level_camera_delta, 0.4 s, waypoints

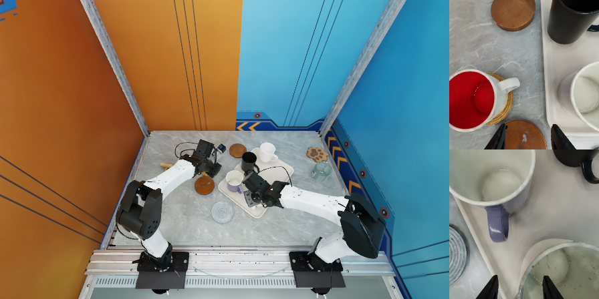R 120 795 383, -17 88 44, 93 -1 38, 41. L -46 748 513, 34 80 49, 74 9 -66, 41. Camera 883, 0 77 64, 100 0 0

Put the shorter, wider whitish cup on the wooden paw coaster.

R500506506500502500495 L540505474479521508499
